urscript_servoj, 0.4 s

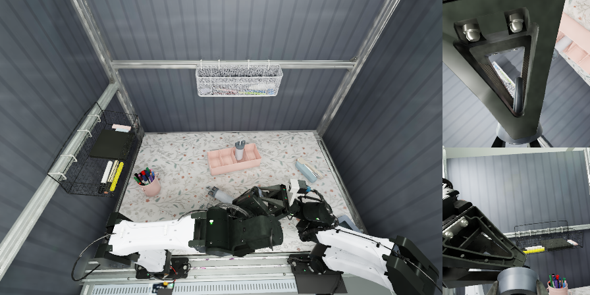R joints 44 57 17 76 -33 27, 141 -48 355, 13 87 48, 99 -10 -9, 31. L joints -91 84 94 -58 -60 84, 137 -25 376, 86 -36 -36, -3 67 -74, 18. Camera -127 74 900, 64 -1 -77, -2 -100 0
servoj([0.7678, 0.9979, 0.2892, 1.3188, -0.5754, 0.4658]) # right
rq_move(170) # right
servoj([-1.5808, 1.4654, 1.6413, -1.0063, -1.0467, 1.4744]) # left
rq_move(205) # left

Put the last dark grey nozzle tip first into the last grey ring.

rq_move(201) # right
servoj([-1.5789, 1.4730, 1.6556, -1.0287, -1.0397, 1.4660]) # left
rq_move(157) # left
